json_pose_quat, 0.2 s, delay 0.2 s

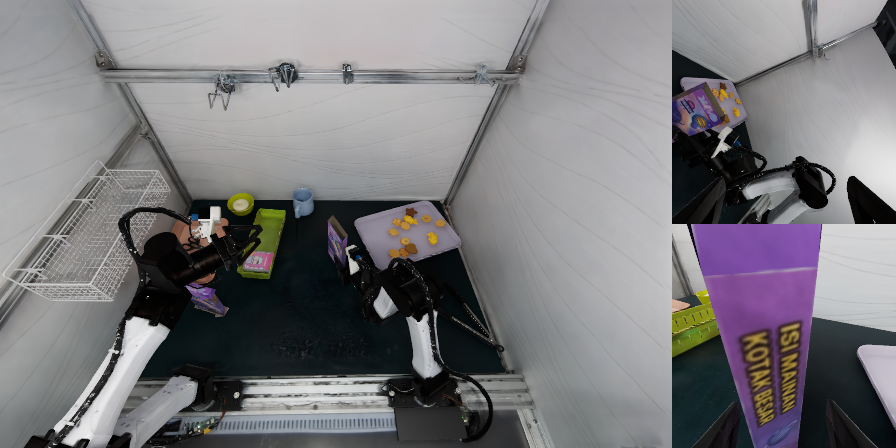R 410 -92 84, 89 45 -11, 45 -89 0, 59. L 269 132 397, 58 -81 -4, -30 -26 92, 88. Camera -125 -41 927, 63 -2 -78, -2 -100 1
{"right": {"position": [0.410, -0.092, 0.084], "rotation": [0.156, -0.726, -0.173, -0.647], "gripper": 0.059}, "left": {"position": [0.269, 0.132, 0.397], "rotation": [0.605, 0.716, 0.078, 0.340], "gripper": 0.088}}

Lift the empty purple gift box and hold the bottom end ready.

{"right": {"position": [0.413, -0.090, 0.077], "rotation": [0.156, -0.728, -0.178, -0.643], "gripper": 0.058}, "left": {"rotation": [0.605, 0.715, 0.077, 0.341]}}
